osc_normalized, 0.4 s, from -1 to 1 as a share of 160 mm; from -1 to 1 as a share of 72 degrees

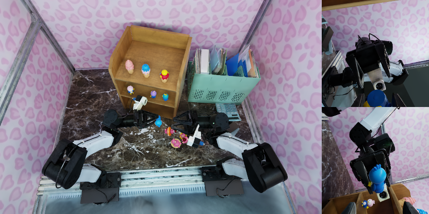R 188 -73 262, 0 99 11, 17 -11 98, 52. L 216 9 265, -1 -99 11, -10 11 99, 31. Camera -110 2 972, 47 -2 -88, -6 -100 -1

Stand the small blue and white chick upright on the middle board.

[0.010, 0.212, -0.003, -0.003, -0.025, 0.002, -0.14, -0.001, -0.001, 0.002, 0.000, 0.001, 0.000, 1.00]
